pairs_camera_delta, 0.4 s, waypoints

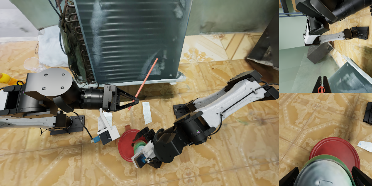R 6 245 443, -65 57 50, -52 -82 26, 93. L -14 25 316, 96 7 26, -27 22 94, 5. Camera 696, 7 -33 -94

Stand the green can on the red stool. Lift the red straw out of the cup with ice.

R: position x=+35 y=-31 z=-23 rotation rx=-0.3 ry=+1.7 rz=+0.3 grip=+1 | L: position x=+0 y=+0 z=+0 grip=-5
